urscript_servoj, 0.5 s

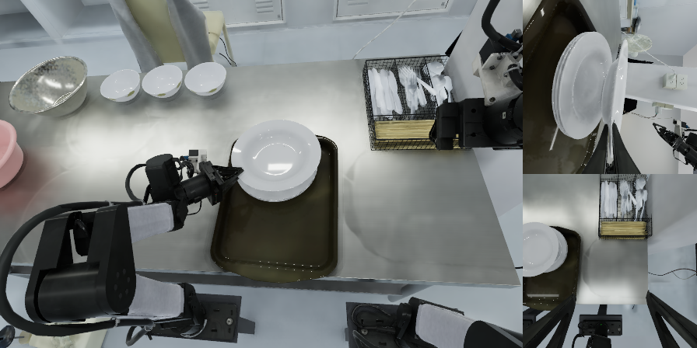R joints -14 77 99 -84 -6 -12, 276 -276 315, 48 0 -88, 0 -100 0, 90. L joints 10 88 25 29 59 -62, 330 142 107, 58 -76 -29, 21 -21 96, 4. Camera -24 -23 713, 49 15 -86, 7 -99 -13
servoj([-0.2370, 1.3512, 1.7295, -1.4684, -0.1087, -0.2050]) # right
rq_move(4) # right
servoj([0.1809, 1.5331, 0.4346, 0.5007, 1.0312, -1.0879]) # left
rq_move(244) # left

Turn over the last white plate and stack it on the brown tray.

rq_move(1) # right
servoj([0.1791, 1.5342, 0.4364, 0.4904, 1.0127, -1.0408]) # left
rq_move(255) # left
